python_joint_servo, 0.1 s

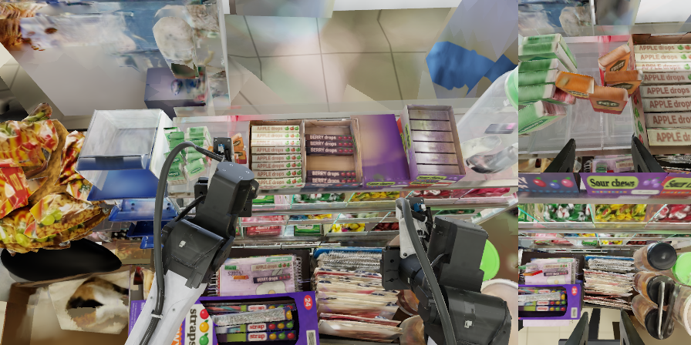R joints -14 77 99 -83 -6 -12, 276 -257 460, 50 0 -87, 0 -100 0, 27. L joints -28 99 108 -55 -18 -17, 429 47 462, 74 -3 -67, -4 -100 0, 49. Camera 140 -11 1132, 41 -1 -91, -3 -100 -1
right.servo_j([-0.245, 1.343, 1.725, -1.455, -0.111, -0.211])
right.gripper.move(0.027)
left.servo_j([-0.487, 1.722, 1.888, -0.961, -0.317, -0.302])
left.gripper.move(0.049)

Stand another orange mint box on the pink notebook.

left.servo_j([-0.485, 1.739, 1.914, -0.951, -0.306, -0.289])
left.gripper.move(0.048)
